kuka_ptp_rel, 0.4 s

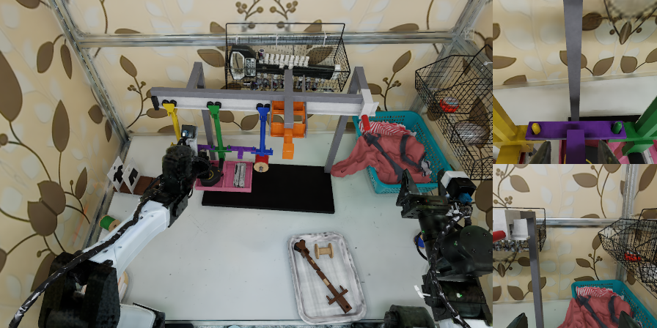R joints -4 24 30 5 0 0, 259 -326 364, 98 -7 17, -7 -100 0, 68. L joints -17 80 53 5 -10 -4, 439 201 250, 93 -10 -35, -11 -99 -1, 36. Camera -115 49 881, 62 2 -78, 0 -100 -2

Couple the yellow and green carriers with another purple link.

L: PTP_REL {A1 -0.68, A2 -4.12, A3 -1.56, A4 -3.42, A5 -1.49, A6 -1.03}
